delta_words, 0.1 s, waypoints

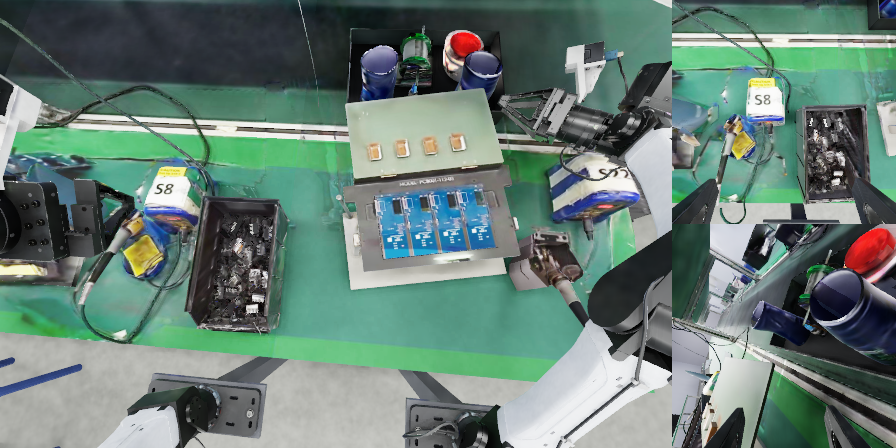R 278 495 339, -78 28 55, 50 82 29, 58. L -287 313 110, 3 88 47, 100 0 -7, 95. Camera 626, -4 97 25, 100 4 0

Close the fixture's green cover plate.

R left 2 up 2 near 1 tipleft 1 close 1
